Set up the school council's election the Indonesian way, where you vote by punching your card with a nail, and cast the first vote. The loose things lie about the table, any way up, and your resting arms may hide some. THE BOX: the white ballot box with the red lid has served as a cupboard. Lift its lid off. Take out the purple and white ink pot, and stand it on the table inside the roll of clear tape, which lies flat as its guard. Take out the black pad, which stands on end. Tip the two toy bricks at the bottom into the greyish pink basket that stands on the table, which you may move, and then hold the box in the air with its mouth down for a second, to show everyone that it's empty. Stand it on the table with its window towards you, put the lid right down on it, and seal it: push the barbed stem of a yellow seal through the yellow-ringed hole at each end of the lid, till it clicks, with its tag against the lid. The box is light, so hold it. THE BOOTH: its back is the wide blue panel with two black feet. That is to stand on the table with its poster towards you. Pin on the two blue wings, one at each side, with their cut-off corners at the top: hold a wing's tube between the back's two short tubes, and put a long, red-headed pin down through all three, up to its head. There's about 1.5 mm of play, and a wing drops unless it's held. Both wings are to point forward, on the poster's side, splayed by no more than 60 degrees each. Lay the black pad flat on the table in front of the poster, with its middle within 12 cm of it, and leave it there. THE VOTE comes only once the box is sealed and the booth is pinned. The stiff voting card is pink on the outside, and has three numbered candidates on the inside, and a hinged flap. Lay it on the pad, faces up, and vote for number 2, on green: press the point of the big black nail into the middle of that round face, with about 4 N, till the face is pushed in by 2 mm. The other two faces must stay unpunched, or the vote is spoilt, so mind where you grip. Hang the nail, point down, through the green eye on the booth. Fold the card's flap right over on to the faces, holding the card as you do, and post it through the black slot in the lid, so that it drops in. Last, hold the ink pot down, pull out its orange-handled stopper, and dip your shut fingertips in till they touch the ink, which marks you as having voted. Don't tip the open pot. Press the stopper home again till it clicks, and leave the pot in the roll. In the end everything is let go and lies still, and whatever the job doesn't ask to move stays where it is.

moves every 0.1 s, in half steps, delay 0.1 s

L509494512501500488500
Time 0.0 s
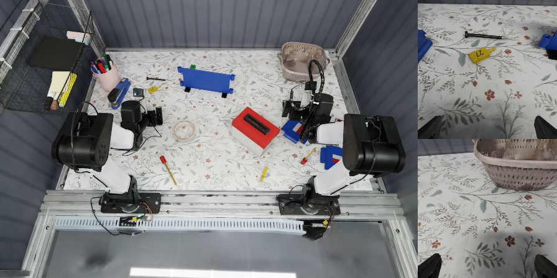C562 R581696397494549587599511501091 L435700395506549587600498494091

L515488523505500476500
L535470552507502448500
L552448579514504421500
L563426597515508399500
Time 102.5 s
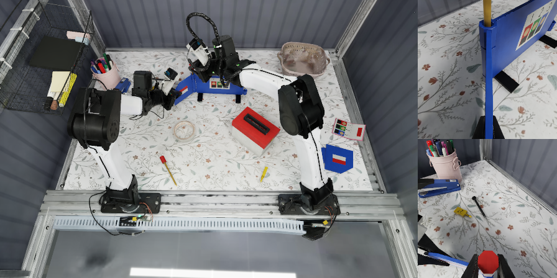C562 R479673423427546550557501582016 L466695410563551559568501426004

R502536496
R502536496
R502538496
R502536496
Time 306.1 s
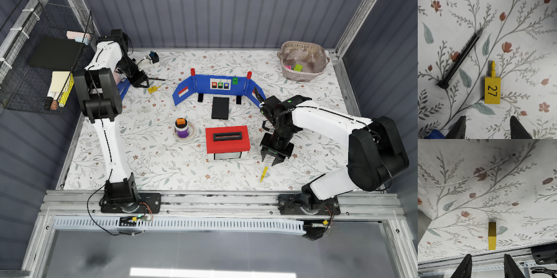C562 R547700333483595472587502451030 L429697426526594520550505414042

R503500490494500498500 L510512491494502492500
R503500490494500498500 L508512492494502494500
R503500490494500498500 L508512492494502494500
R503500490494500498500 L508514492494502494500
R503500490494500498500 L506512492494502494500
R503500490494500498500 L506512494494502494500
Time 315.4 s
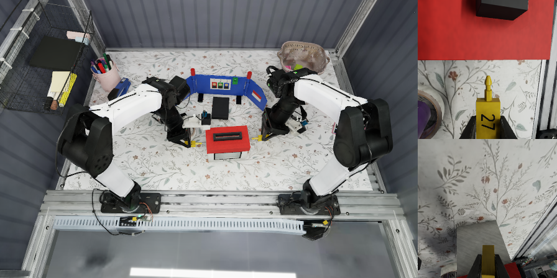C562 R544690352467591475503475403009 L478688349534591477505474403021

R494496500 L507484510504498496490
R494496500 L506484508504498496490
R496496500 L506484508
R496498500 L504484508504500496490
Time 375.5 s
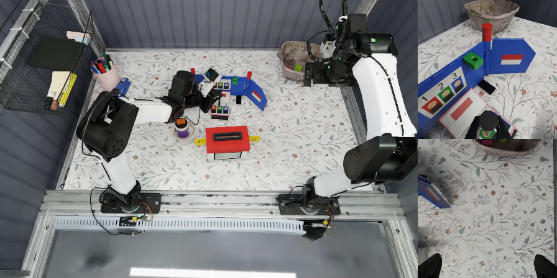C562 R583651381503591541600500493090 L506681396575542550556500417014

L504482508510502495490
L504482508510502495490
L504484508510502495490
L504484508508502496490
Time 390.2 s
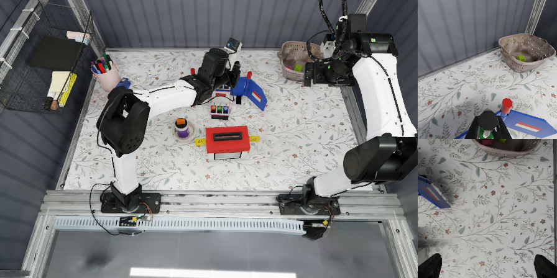C562 R583651381503591541600500493090 L522661411554537576581500442014

L498492502
L496492502
L496492502
L496492502
L498492502
L498492502
L498492502
L498492502
L496492502
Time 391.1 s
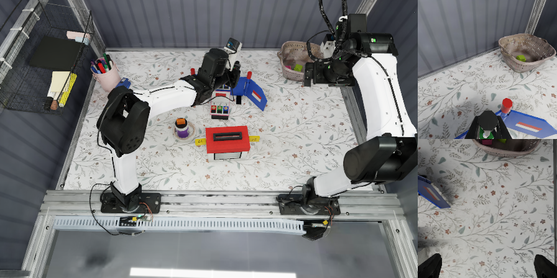C562 R583651381503591541600500493090 L522661411554537576581500442014

L498494502
L498494502
L498494500
L498494500
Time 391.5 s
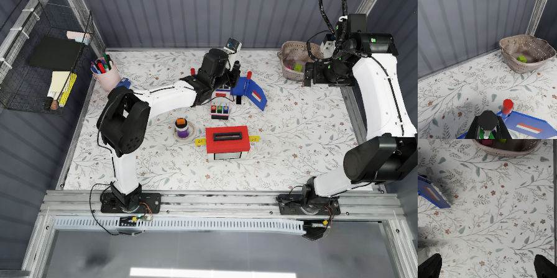C562 R583651381503591541600500493090 L522661412554536576582500442014

L498494500
L500494500
L500494500
L500494500
L498494500
L498494502
L498494500
L500494500
L500498500
L500500500
L500506502498498500490
L500514502
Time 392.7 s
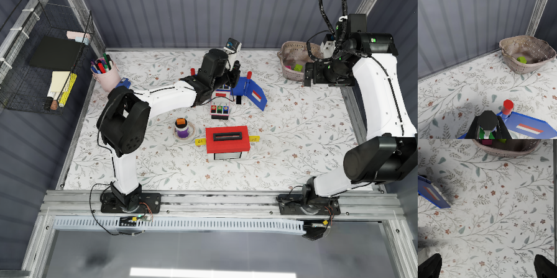C562 R583651381503591541600500493090 L522661412554535577582500443014

L500520504496500502490
L502526504
L502528504494500502490
L504526502
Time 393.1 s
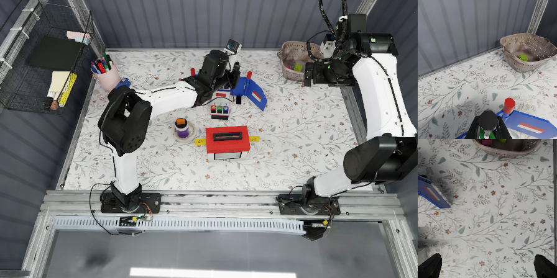C562 R583651381503591541600500493090 L522663412553537577582500443014

L504520502
L504520500496500502490
L504522502
L502518502
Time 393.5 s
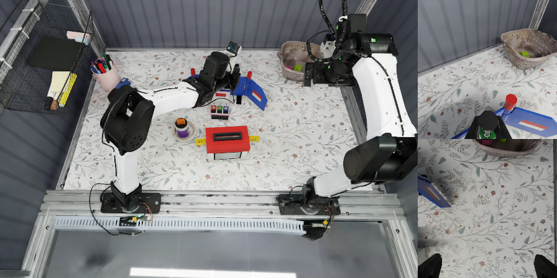C562 R583651381503591541600500493090 L522666412552538576582501443014

L502516502496500502490
L502512502
L502508500
L500506500
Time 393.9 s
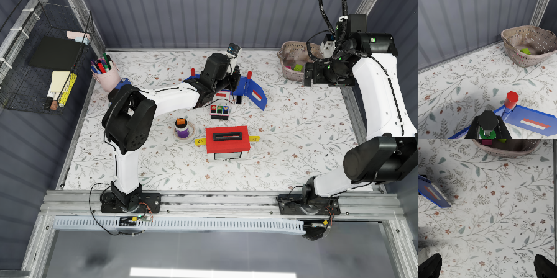C562 R583651381503591541600500493090 L522668413552540576582501443014

L500504500
hold
L502504500
L502504500
L502504500
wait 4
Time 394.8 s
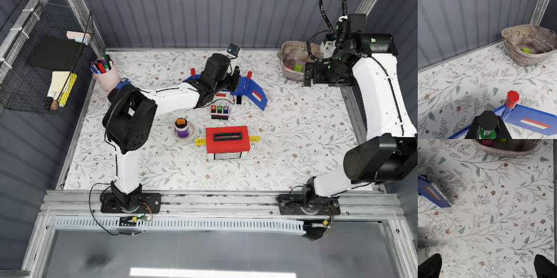C562 R583651381503591541600500493090 L522668413552540576582501443014

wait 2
L500502500
L502504500
L502510502498502502490
L502516502
L502518502
L502510500498502502490
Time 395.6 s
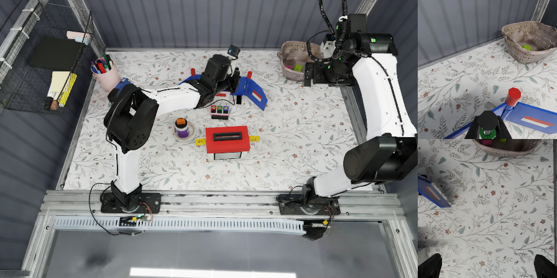C562 R583651381503591541600500493090 L522671413551542575582501443014

L502510500
L502510500498500502490
L504516500
L502518500
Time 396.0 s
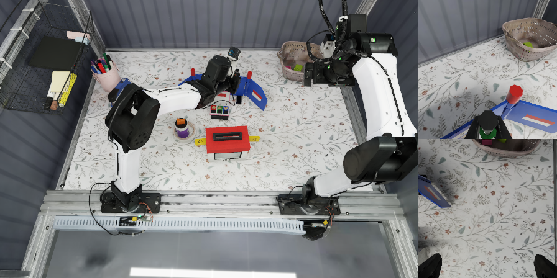C562 R583651381503591541600500493090 L522672413551543575582501443014

L502516500498502502490
L502514500
L502516500498502502490
L502516500
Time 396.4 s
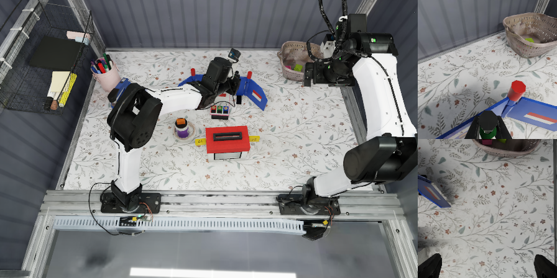C562 R583651381503591541600500493090 L522675413550545574582501443014

L502516500498502502490
L502516500498502502490
L502518500498502502490
L502514500
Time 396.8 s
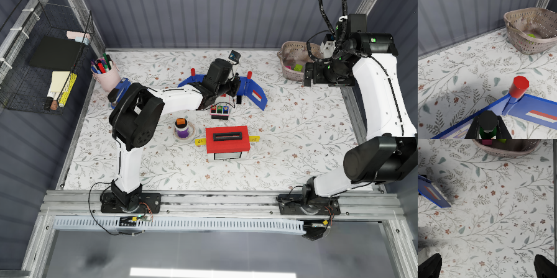C562 R583651381503591541600500493090 L522678413550546573582501443014

L504512498
L504510498498502502490
L504506498
L502506500
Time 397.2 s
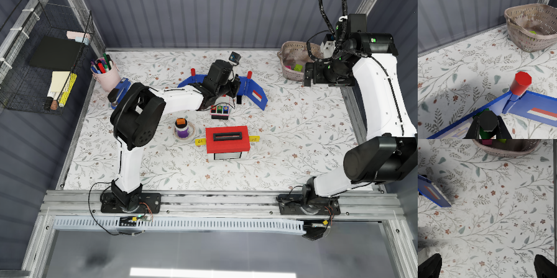C562 R583651381503591541600500493090 L522679413549547573582502443014

L502504500
L502504500
L502504500
L502504500
L502504500
L502504498
L502504498
L502506498
L502504498
L502504498
L502504498
L502504498
L502504498
L500504498
L500504500
L500504500
L500504498
L502504498
L502504498
L500504498
L500504498
L500504498
L500504496
L500504498500500500517
L500504498500500500517
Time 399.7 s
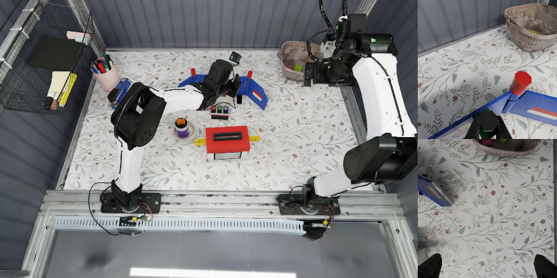C562 R583651381503591541600500493090 L523679413549547573582502443015

L495500490500500500514
L487494483
L474480467
L461468452
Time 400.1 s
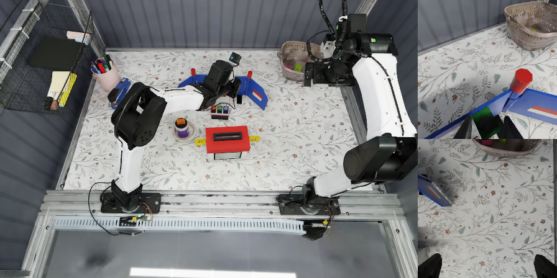C562 R583651381503591541600500493090 L522681413549549572582502443030

L464448456
L474432465508500494500
L484472461486488497500
L483524447460478504500
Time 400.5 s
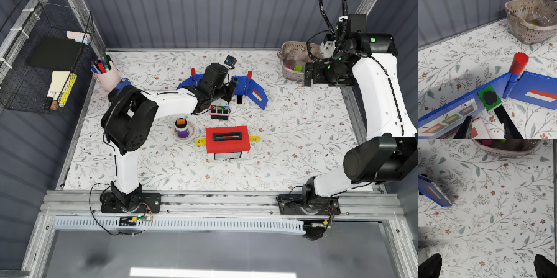C562 R583651381503591541600500493090 L518679408549550572582501443030

L472562425437462513500
L460572416425448520500
L437572407425438528540
L415584398426432538540
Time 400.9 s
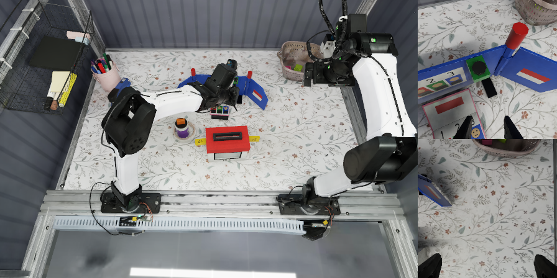C562 R583651381503591541600500493090 L518683399538569561589490456039

L407574405440440539540
L412554420456448538521
L431528447473464529511
L450512471487476521500
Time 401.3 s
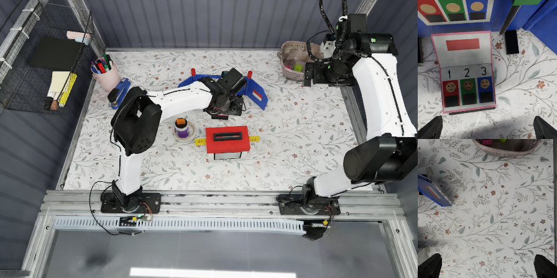C562 R583651381503591541600500493090 L511692387513589544598494482089

L465504484495486514500
L473502489499492510500
L480498493500494508500
L482498495502496508500
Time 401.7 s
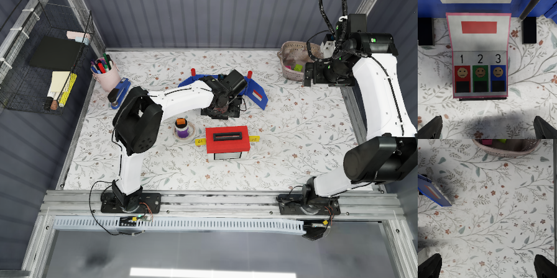C562 R583651381503591541600500493090 L508693385507591541599497488090

L482498495502496508500
L482498495502496508500
L482498495502496508500
L482498495502496508500
L482498495502496508500
L482498495502496508500
L484498495502496508500
L488498495502498506500
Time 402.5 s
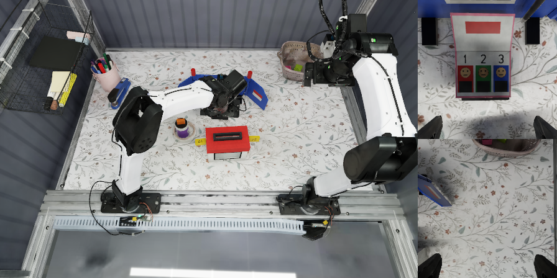C562 R583651381503591541600500493090 L507693385505591541599499489090

L492498494
L494498494
L494498494
L496498494
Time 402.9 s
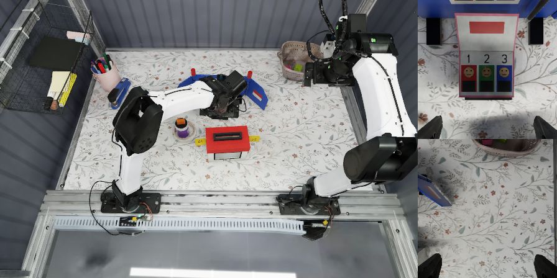C562 R583651381503591541600500493090 L506693385504591542600501490090

L496498494
L496498494
L496498494
L496498496
L496498494
L496498494
L496498494
L496508500
L496516504
L499528512
L503536520
L503542524
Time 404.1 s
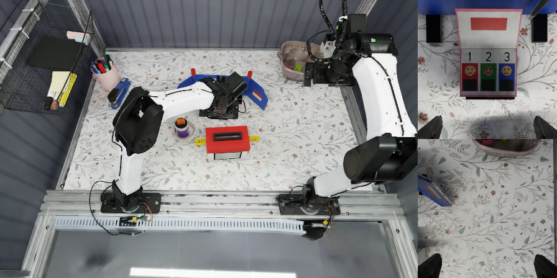C562 R583651381503591541600500493090 L506694385503591542600501490090

L503542522
L501532518
L499524518
L499524518
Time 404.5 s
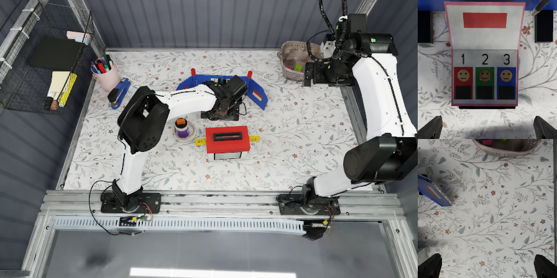C562 R583651381503591541600500493090 L507699386503591542600501490090

L499528518
L497530518
L497528516
L497524516
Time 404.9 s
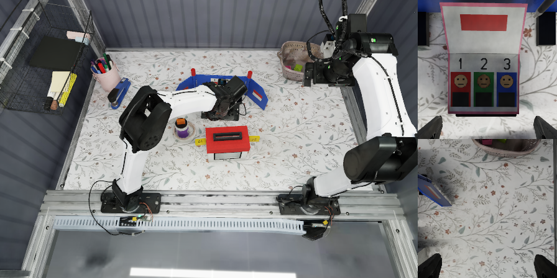C562 R583651381503591541600500493090 L507701387503591542600501490090

L497520514
L497518510
L496514508
L496514508
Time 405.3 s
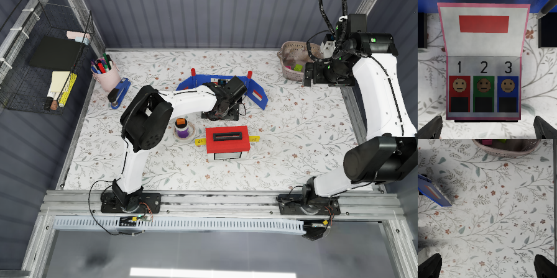C562 R583651381503591541600500493090 L508702388503590543600501490090

L496514508
L496514508
L496514508
L496514508
L496512506
L498508502
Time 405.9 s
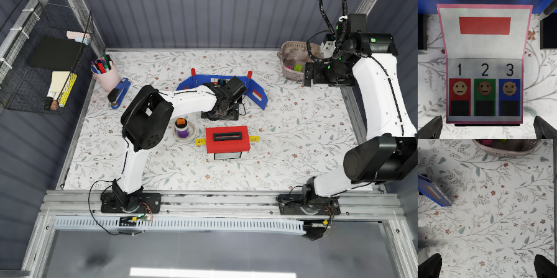C562 R583651381503591541600500493090 L507703389503590543600501490090

L502504500
hold
hold
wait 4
R488508499497498510500 L502502498500500500460
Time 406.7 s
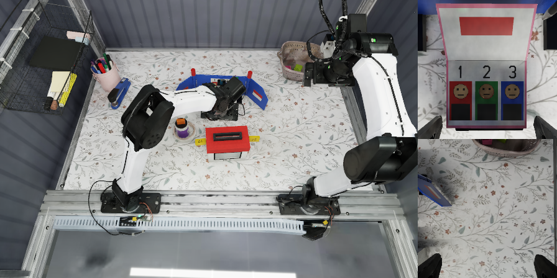C562 R583651381503591541600500493090 L507704389503590543599501490090

R474516497493498518500 L500500500500500500460
R443532491484496539500 L500490500500500500460
R417548486475496557500 L500478500500500500460
R395554477464496576500 L500450498500500500460
